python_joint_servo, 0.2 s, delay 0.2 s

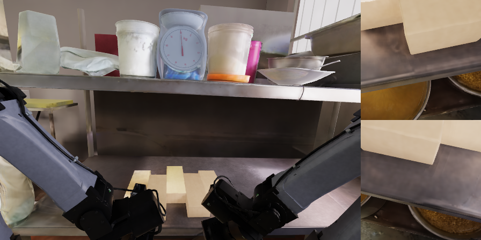R joints 62 69 18 -9 33 39, 184 -145 24, 66 12 -74, 23 -97 5, 75. L joints -76 83 30 -15 -39 -57, 173 89 30, 69 -12 -71, -19 -98 -2, 75. Camera -235 0 441, 98 -5 -20, -4 -100 4
right.servo_j([1.083, 1.208, 0.321, -0.163, 0.570, 0.680])
right.gripper.move(0.075)
left.servo_j([-1.322, 1.455, 0.522, -0.257, -0.684, -0.995])
left.gripper.move(0.075)

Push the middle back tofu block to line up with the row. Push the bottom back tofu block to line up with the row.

right.servo_j([1.093, 1.219, 0.362, -0.155, 0.784, 0.847])
right.gripper.move(0.076)
left.servo_j([-1.307, 1.500, 0.586, -0.306, -0.860, -1.141])
left.gripper.move(0.076)
